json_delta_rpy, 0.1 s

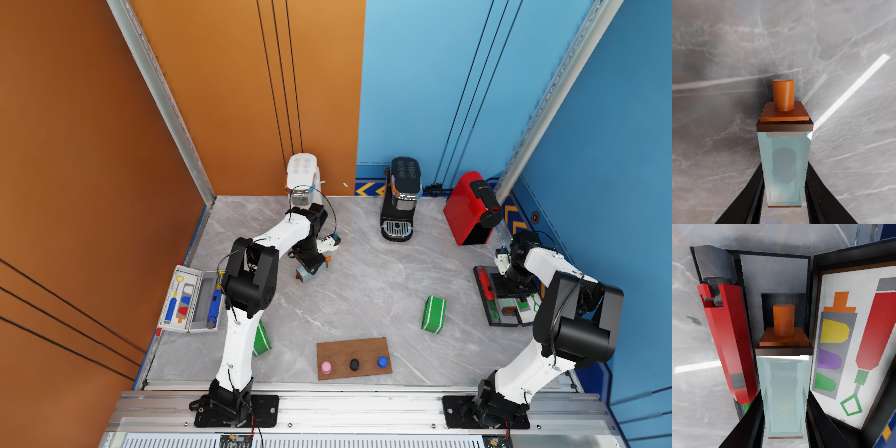R 299 -449 45, 7 -20 -98, -4 -98 19, 36. L 402 149 29, 0 -1 -100, -82 -58 0, 37. Camera -123 59 877, 64 1 -76, 1 -100 0

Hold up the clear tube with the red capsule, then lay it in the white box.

{"right": {"position": {"x": -0.1, "y": -0.1, "z": -0.9}, "grip": 0.00}, "left": {"position": {"x": -0.3, "y": 0.0, "z": 5.2}, "rotation": {"roll": 0.1, "pitch": 0.1, "yaw": 0.0}, "grip": 0.00}}
